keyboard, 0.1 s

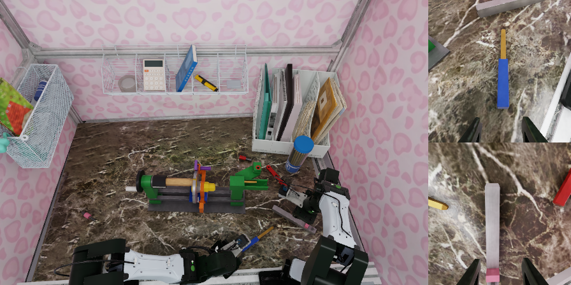R 308 901 322, -16 97 17, 55 -5 83, 44. L 80 921 189, 62 66 42, 56 0 -83, 42. Camera 979, 0 82 57, 100 0 0

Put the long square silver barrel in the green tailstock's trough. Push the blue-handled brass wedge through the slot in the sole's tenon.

R> f1 w1 L> x1
